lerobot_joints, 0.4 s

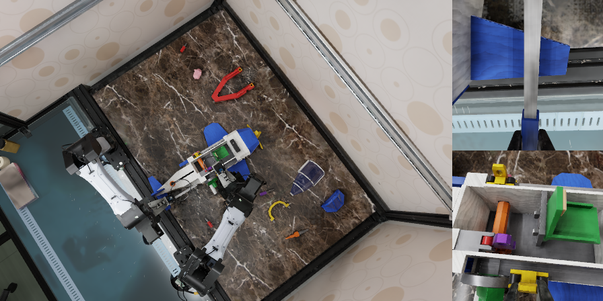R joints 21 102 66 -36 -42 -64, 305 -70 111, -3 71 -70, 100 2 -2, 15. L joints -90 105 79 -64 2 -85, 2 -26 92, -3 3 -100, -8 -100 -2, 12. Camera 262 -157 1346, 9 12 -99, 81 -59 0
{"right_j1.pos": 21.4, "right_j2.pos": 101.7, "right_j3.pos": 66.1, "right_j4.pos": -35.6, "right_j5.pos": -41.7, "right_j6.pos": -63.7, "right_grip.pos": 16, "left_j1.pos": -89.5, "left_j2.pos": 105.4, "left_j3.pos": 78.7, "left_j4.pos": -64.4, "left_j5.pos": 1.6, "left_j6.pos": -85.1, "left_grip.pos": 13}

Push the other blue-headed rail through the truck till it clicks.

{"right_j1.pos": 22.1, "right_j2.pos": 99.8, "right_j3.pos": 64.8, "right_j4.pos": -33.0, "right_j5.pos": -40.4, "right_j6.pos": -62.3, "right_grip.pos": 0, "left_j1.pos": -88.4, "left_j2.pos": 105.9, "left_j3.pos": 80.1, "left_j4.pos": -65.6, "left_j5.pos": 1.5, "left_j6.pos": -83.9, "left_grip.pos": 0}
